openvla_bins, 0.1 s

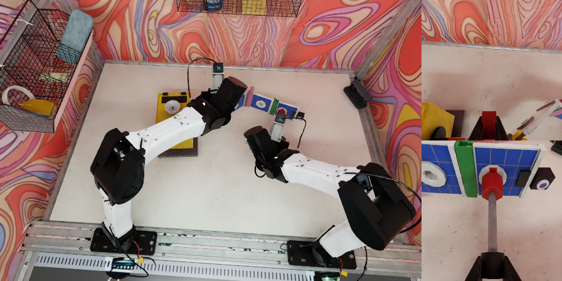R 219 -17 875, 34 -44 83, 93 31 -21, 19. L 19 -161 836, -3 -51 86, 100 -4 2, 11. Camera 853, 0 -48 -88

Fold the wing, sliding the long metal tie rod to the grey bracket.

128 129 127 128 126 125 0 128 128 128 128 128 128 0
